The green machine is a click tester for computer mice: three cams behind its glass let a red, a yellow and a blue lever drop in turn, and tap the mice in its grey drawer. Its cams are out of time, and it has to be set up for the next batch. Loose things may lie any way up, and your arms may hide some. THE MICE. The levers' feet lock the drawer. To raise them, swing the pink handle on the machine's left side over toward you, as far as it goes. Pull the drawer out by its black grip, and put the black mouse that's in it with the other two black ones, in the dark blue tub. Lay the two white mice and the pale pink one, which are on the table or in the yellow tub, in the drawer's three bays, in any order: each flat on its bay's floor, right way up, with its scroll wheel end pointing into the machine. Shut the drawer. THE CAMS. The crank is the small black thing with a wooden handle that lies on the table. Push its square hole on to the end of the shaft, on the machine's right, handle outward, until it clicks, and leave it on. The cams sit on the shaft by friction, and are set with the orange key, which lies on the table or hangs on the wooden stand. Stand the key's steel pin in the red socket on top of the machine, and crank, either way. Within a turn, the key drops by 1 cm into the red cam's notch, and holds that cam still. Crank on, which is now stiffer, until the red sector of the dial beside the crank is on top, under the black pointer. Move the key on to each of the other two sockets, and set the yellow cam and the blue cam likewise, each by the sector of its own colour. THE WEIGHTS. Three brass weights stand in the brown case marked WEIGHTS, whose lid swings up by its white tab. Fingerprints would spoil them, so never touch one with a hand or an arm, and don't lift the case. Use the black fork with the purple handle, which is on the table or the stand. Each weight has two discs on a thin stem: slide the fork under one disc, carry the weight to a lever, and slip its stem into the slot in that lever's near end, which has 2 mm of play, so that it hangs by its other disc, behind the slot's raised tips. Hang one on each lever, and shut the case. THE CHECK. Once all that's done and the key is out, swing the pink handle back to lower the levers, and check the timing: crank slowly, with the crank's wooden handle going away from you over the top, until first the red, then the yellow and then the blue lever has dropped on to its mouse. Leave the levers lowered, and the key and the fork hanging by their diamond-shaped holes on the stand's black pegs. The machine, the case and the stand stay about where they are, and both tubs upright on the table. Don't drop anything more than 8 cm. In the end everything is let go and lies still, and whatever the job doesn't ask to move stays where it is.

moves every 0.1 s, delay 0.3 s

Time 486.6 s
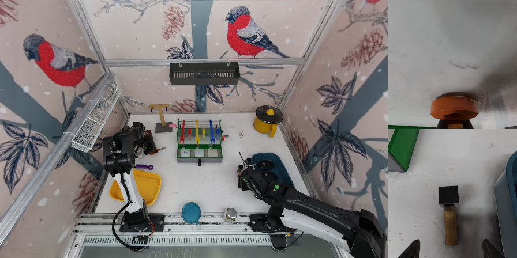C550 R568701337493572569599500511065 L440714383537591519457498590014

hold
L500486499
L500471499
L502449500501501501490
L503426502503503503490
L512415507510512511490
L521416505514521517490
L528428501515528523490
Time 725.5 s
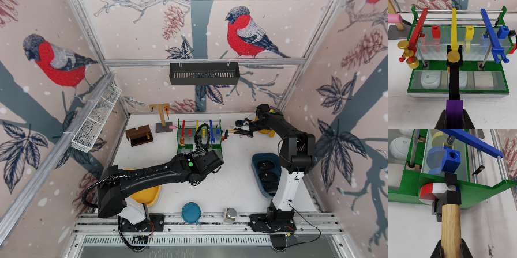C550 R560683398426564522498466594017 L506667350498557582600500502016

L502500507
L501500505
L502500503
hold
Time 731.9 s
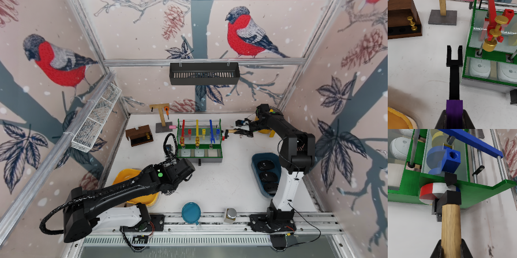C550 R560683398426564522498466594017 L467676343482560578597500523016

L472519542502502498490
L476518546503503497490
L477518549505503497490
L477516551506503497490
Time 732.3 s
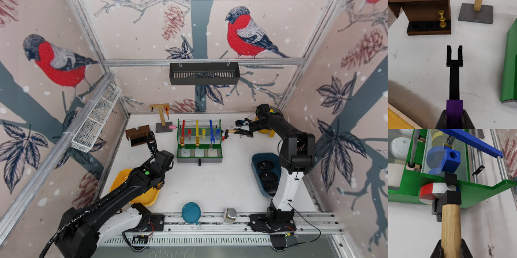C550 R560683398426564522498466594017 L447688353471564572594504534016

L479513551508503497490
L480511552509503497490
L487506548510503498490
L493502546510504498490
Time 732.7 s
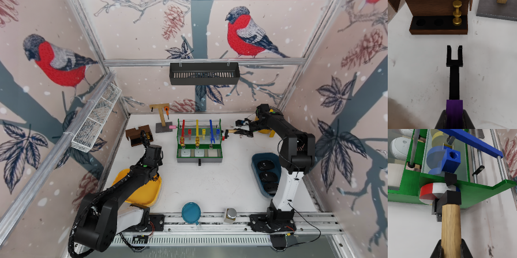C550 R560683398426564522498466594017 L436699365469567568593505537016

L498491544511504498490
L497483544512503498490
L498479535511502499490
L500480525509501499490
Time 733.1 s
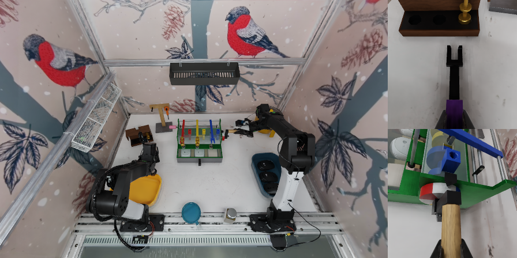C550 R560683398426564522498466594017 L432707372471568567593505536016

L501483516507501499490
L501485513506501499490
L501486512506501499490
L501486512506500499490
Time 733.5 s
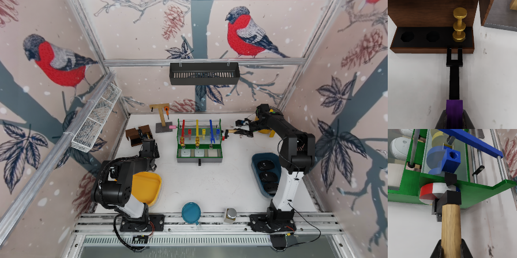C550 R560683398426564522498466594018 L432705378472565570594503535016

L500486512506500499490
L500487511506500499490
L500487511506500499490
L500487511506500499490
L500487511505500499490
L500488510505500499490
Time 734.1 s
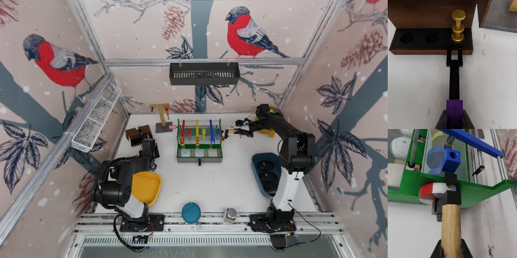C550 R560683398426564522498466594018 L432705378472565571594502535016

L500488510505500499490
L500488510505500499490
L500488510505500499490
L500488510505500499490
L500488510505500499490
L500490508504500499490
L500494505
L500497502
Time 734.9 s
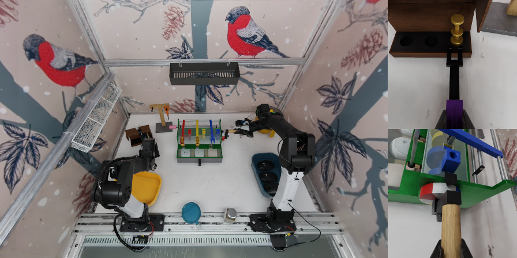C550 R560683398426564522498466594018 L432704380472563573594501535016

L500497502
L500498502
L500497502
L500497501
L500497501
L500498501
L500498501
L500498501
L500497502
L500497502
L500498501
L500498501
L500498501
L500498501
L500498501
L500498501
L500498501
L500498501
L500498501
L498498506
L496498512
L494500515
L495504514
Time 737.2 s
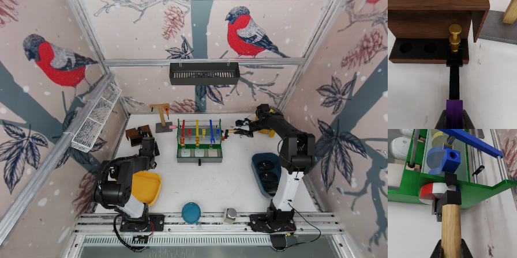C550 R560683398426564522498466594018 L432702381473562574594500535016

L498505508
L499505506
L498503507
L497504507
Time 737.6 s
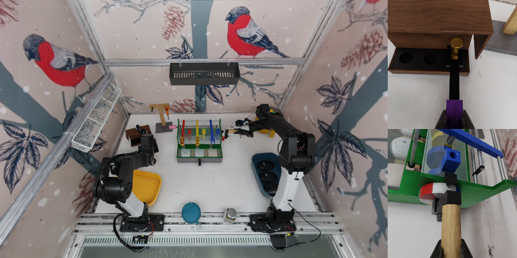C550 R560683398426564522498466594018 L430701386472561574593499536016

L497505507
L498505507
L498505507
L498504504
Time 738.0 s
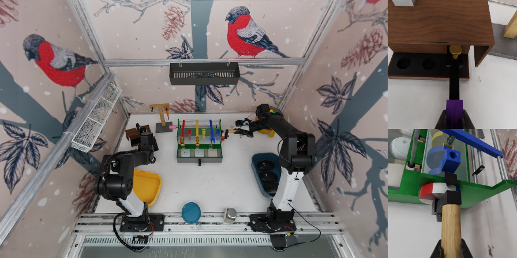C550 R560683398426564522498466594018 L429701389473561575594499535016

L499504501
L500505499
L500506499
L500506499
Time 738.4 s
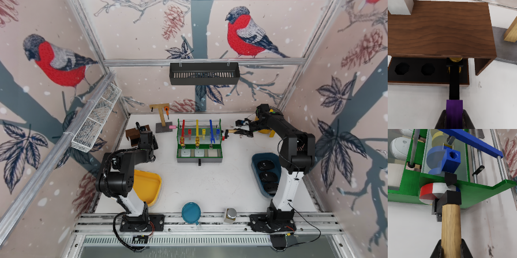C550 R560683398426564522498466594018 L428701391473561575593498535016

L500505499
L500506499
L500505499
L500505499
L500505499
L500506498
L500505499
L500505499
L500505499
L500504499
L500504499
L500504499
L500499499499501501490
L500494499500501501490
L501487499504500502490
L500480498507500503490
L503478488509500504490
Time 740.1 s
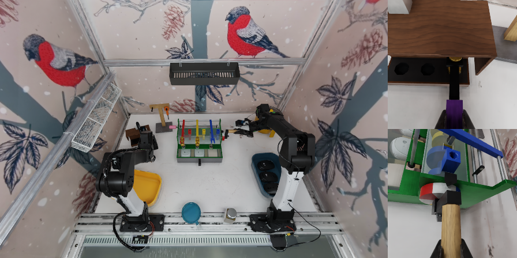C550 R560683398426564522498466594017 L429701391473561575594499535016

L506479479510500505490
L508484470509499504490
L510487469508499504490
L512487467508499503490
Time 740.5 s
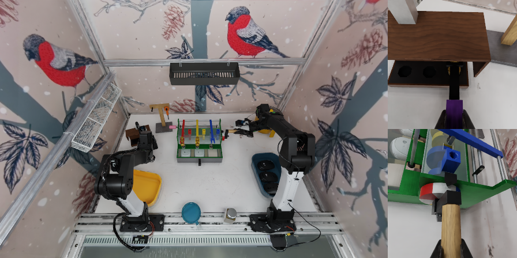C550 R560683398426564522498466594017 L429697386472557578594499534016

L513486465508498502490
L517480466507499502490
L520476467505499501490
L515482473503498500490
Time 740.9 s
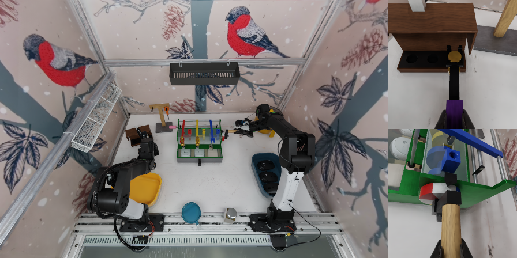C550 R560683398426564522498466594017 L434696377472553580595501532016

L517485468500498500490
L519488462496498501490
L526485457495499501490
L526480457496499501490
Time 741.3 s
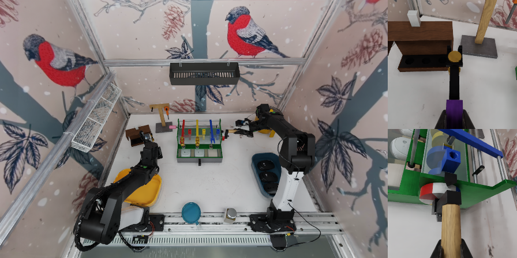C550 R560683398426564522498466594017 L442686371475546585596498529016

L522478463497497502490
L519480466498496502490
L511486472498494503490
L511488473498494503490
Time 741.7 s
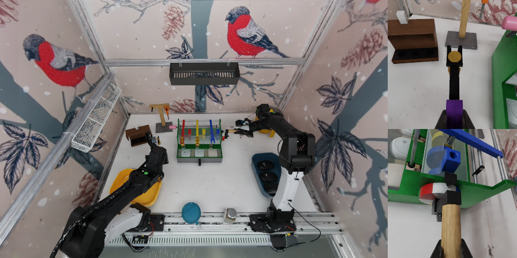C550 R560683398426564522498466594017 L456678359483548586598497521016

L513486475499495503490
L513486478500496503490
L515487480500496503490
L516487480500496504490
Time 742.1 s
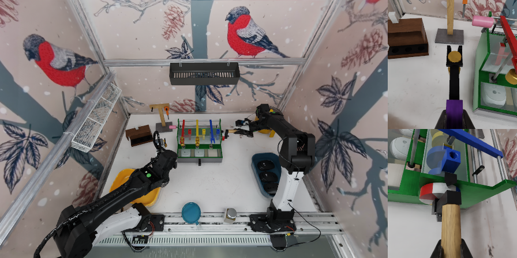C550 R560683398426564522498466594017 L465673352486550586598497517016

L515488482501496504490
L517487483502496504490
L517488484503496504490
L516488486503497504490
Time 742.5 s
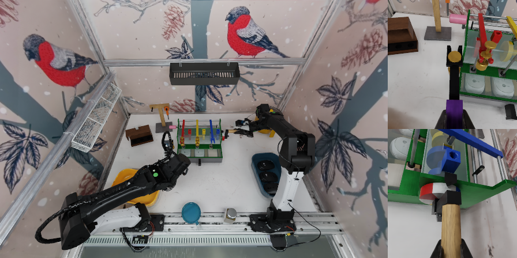C550 R560683398426564522498466594017 L477669346491552585599497513016

L518489487503497504490
L519488488504498505490
L518489490504498505490
L520492491504499505490
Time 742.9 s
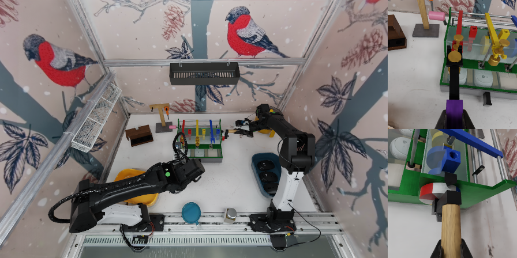C550 R560683398426564522498466594017 L487666342493553585599496511016

L522493493504499505490
L521493494505499505490
L524496495505499505490
L525497496505499506490
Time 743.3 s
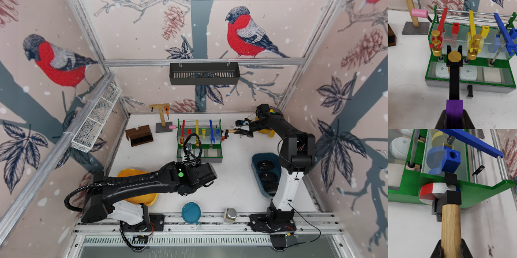C550 R560683398426564522498466594017 L499664339496554584600495508016

L523497498506499506490
L525499498506500506490
L526499498506501506490
L524497498506501505490
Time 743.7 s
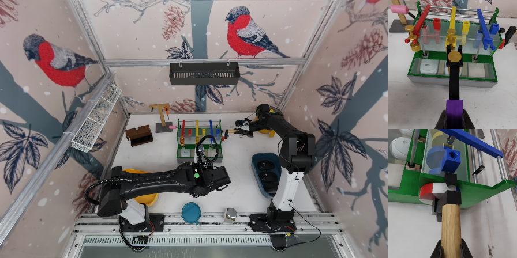C550 R560683398426564522498466594017 L512665338498554584600495505016

L521498504504501505490
L516497510503500505490
L512497512503500505490
L505498514501500506490
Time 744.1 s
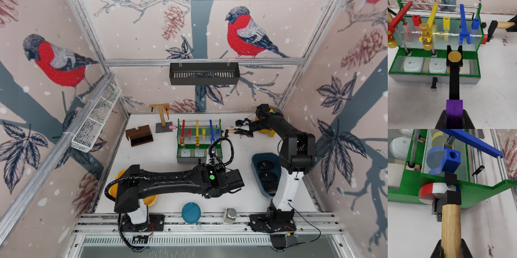C550 R560683398426564522498466594017 L523667337501554584600495502016

L497501516500500507490
L494501515499500507490
L494501510500500506490
L496501507500501506490
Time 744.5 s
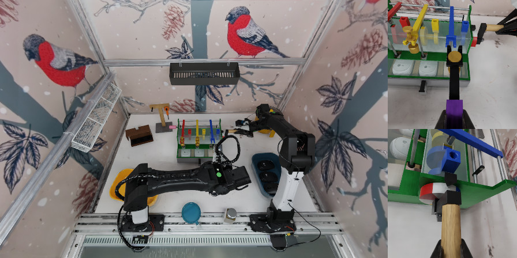C550 R560683398426564522498466594017 L527666342501555584600494502016

L497501507500501506490
L496501509499500506490
L495501511499500506490
L495501510499500506490
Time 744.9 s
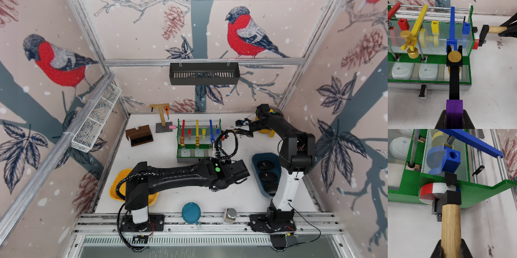C550 R560683398426564522498466594017 L528666344502556583600495502016

L494502506500500506490
L495501503501500506490
L495502501501500505490
L495502501501500505490
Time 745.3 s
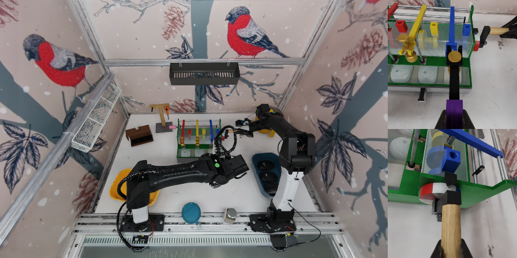C550 R560683398426564522498466594017 L527666347501558581600495502016

L495502501501500505490
L494501501501499505490
L494501501501499505490
L494501501502499505490
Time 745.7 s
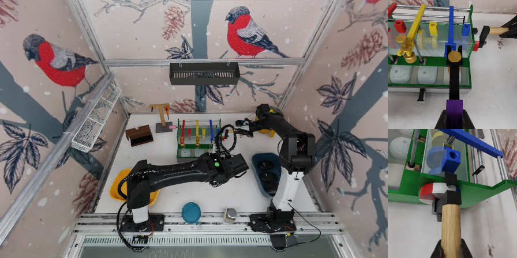C550 R560683398426564522498466594017 L528666347502558581600495501016

L493502501502499506490
L493502501502499506490
L493502501502499506490
L493502501502499506490
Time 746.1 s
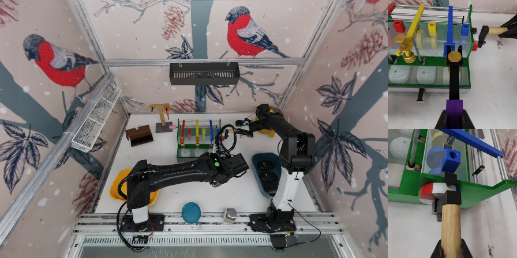C550 R560683398426564522498466594017 L528666347502558581600495501016

L493502501502499506490
L493501501502499505490
L493500501502499505490
L494499501502499504490
L495499500501499503490
L495499501501499503490
L496499501
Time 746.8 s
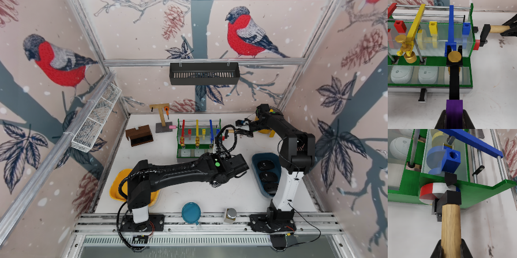C550 R560683398426564522498466594017 L528666347501559581600497501016

L497498501
L497498501
L497497501
L497497501
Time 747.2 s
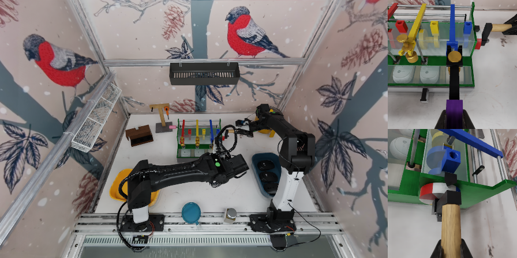C550 R560683398426564522498466594017 L527667347500559581600499501016

L497497501
L497497501
L497497501
L498497501
L499497501
L500498500
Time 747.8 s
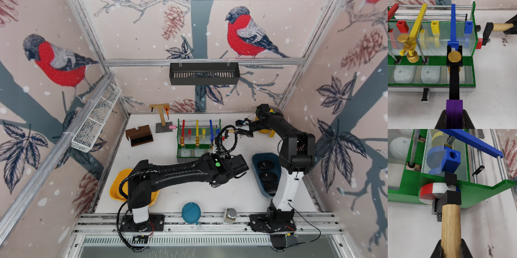C550 R560683398426564522498466594017 L527667347499558581600500501016

hold
hold
hold
L500500503
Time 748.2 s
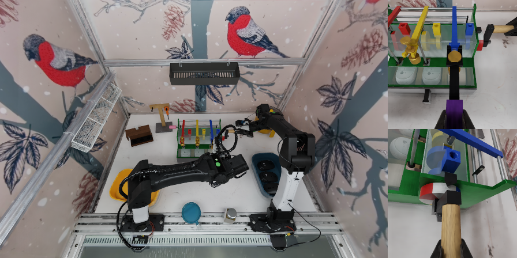C550 R560683398426564522498466594017 L526666347498558582600500502016

L500500506
L500500506
L501500508
L502501509
L503501507
L503501505
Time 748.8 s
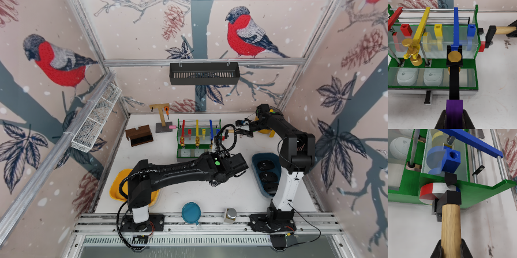C550 R560683398426564522498466594017 L526666349497558582600501503016

L504501502
L504501501
L504501501
L504501501
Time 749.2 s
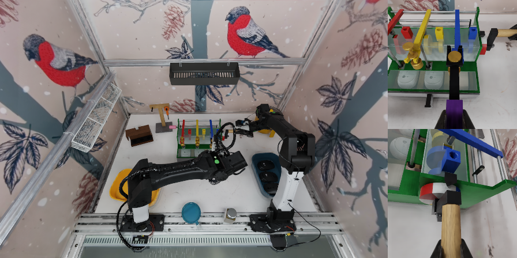C550 R560683398426564522498466594017 L525666350497557582600501503016

L504501501
L503501501
L502501501
L501502500
L501502500
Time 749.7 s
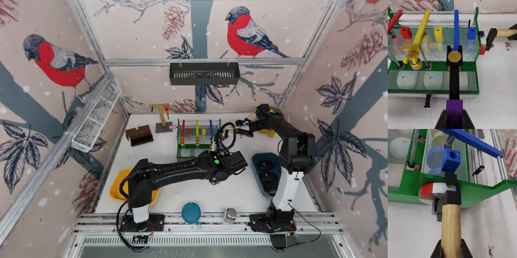C550 R560683398426564522498466594017 L526666350498557582600501502016

L501502499
L501502499
L500502499
L500502499
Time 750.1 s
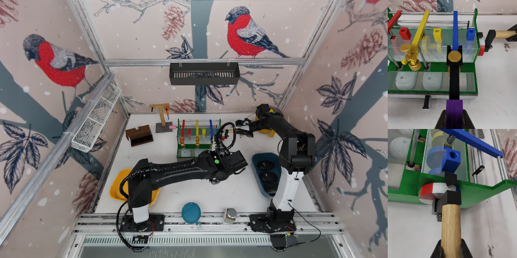C550 R560683398426564522498466594017 L526666351498557582600500502016

L500502499
L500502499
L500502499
L500502499
L500502499
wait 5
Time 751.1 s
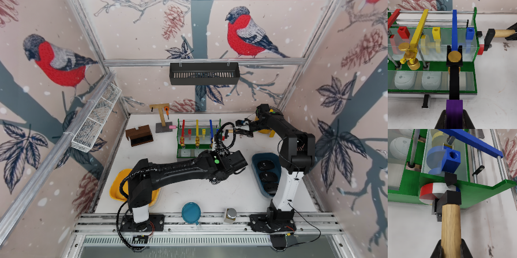C550 R560683398426564522498466594017 L526666350499558582600500502016

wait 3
L500501503
L501502506
L501502506
L502502507
L502502507
L503503507
L503503505
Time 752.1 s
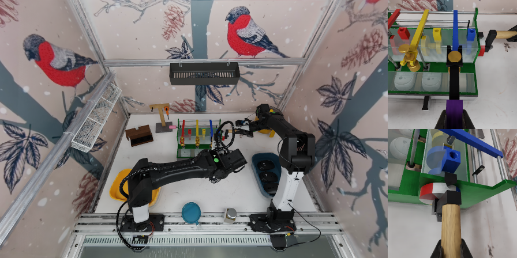C550 R560683398426564522498466594017 L526666352498558582600500502016

L503503502
L503503501
L502502501
L502502501
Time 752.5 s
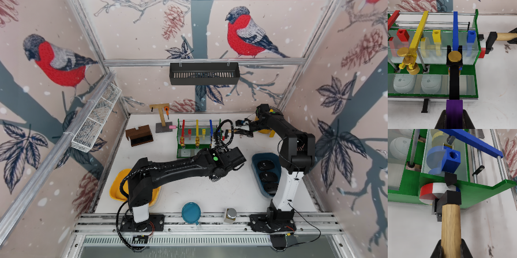C550 R560683398426564522498466594017 L526666353499558581600500502016

L502502501
L502502501
L502502501
L502502501
L502501501
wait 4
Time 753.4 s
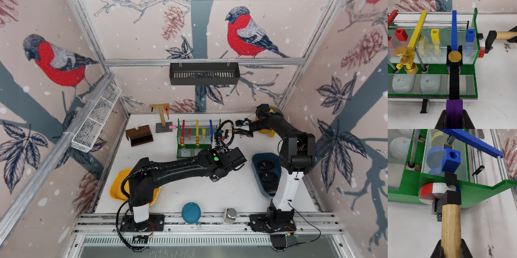C550 R560683398426564522498466594017 L526667354498558581600500502016

L500499503
L500499507
L500501509
L500502510
L501505506
L501508502
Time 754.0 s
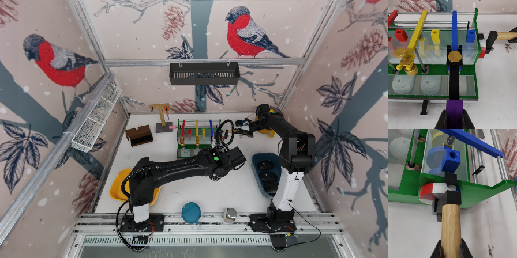C550 R560683398426564522498466594017 L526667356498558582600500502016

L501510500
L501512499
L501512499
L501511499
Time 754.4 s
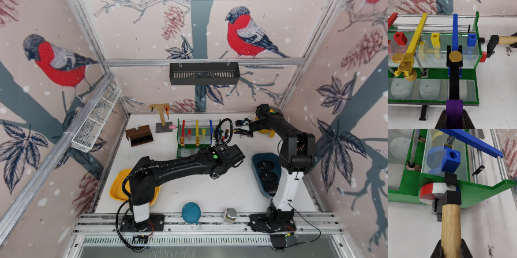C550 R560683398426564522498466594017 L526668357498557582600500503016

L501509499
L500506499
L500506499
L499506498
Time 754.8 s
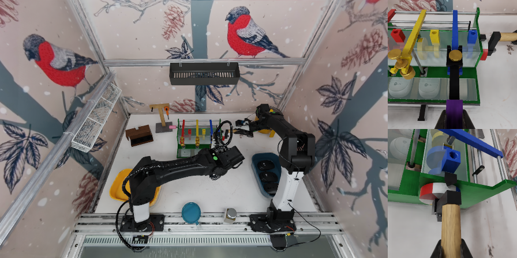C550 R560683398426564522498466594017 L526670357498557582600499502016

L499506498
L499506498
L499506498
L499506498
L499505498
L499504498
L500503499
